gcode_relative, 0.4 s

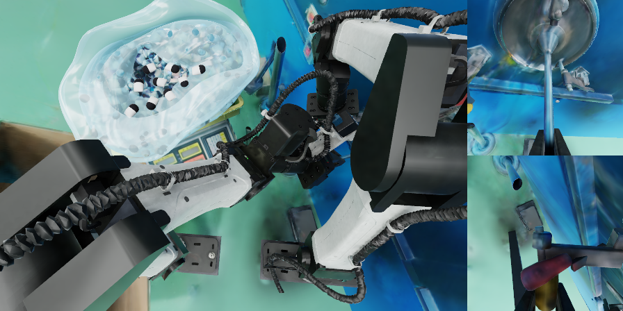R 314 -205 554, -18 -32 -93, -7 -94 34, 17. L 207 -188 616, 15 -89 -42, -92 -28 27, 8. Camera 52 -2 1071, 32 6 -95, 7 -100 -4

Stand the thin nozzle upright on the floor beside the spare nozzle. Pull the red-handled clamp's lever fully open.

T1 G91 G1 X-18.7 Y-2.4 Z7.1 A2.0 B4.5 C8.7 S35.1
T2 G91 G1 X0.0 Y0.0 Z0.0 A0.0 B0.0 C0.0 S0.0
